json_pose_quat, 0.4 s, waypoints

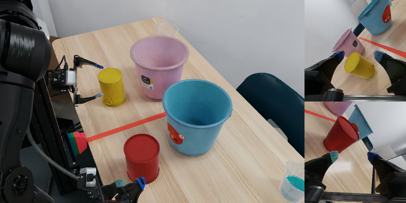R 155 -267 107, 89 43 -14, 38 -56 73, 82. L 184 97 142, 95 -31 -9, -29 -67 -69, 83. Camera 54 -620 746, 29 65 -70, 92 -40 0
{"right": {"position": [0.155, -0.267, 0.107], "rotation": [0.126, 0.606, 0.450, 0.644], "gripper": 0.082}, "left": {"position": [0.184, 0.097, 0.142], "rotation": [0.148, -0.632, 0.381, -0.659], "gripper": 0.083}}

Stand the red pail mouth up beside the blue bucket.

{"right": {"position": [0.137, -0.222, 0.092], "rotation": [0.077, 0.697, 0.204, 0.683], "gripper": 0.094}, "left": {"position": [0.159, 0.137, 0.121], "rotation": [0.090, -0.694, 0.195, -0.688], "gripper": 0.094}}
